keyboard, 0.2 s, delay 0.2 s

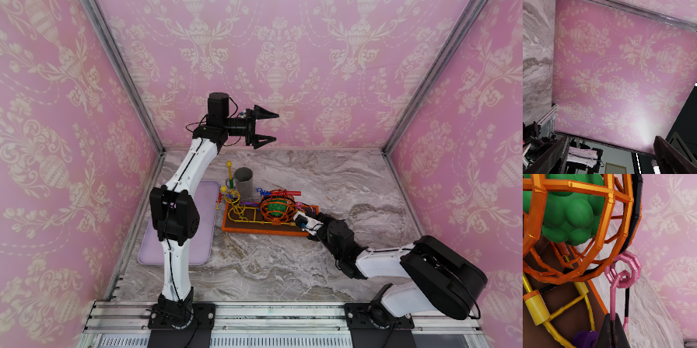R 170 761 428, -38 29 88, 52 -72 46, 3. L 35 500 590, 99 9 8, 7 -97 23, 78. Camera 882, 0 78 63, 100 0 0

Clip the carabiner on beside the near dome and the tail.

R> x3 L> x1
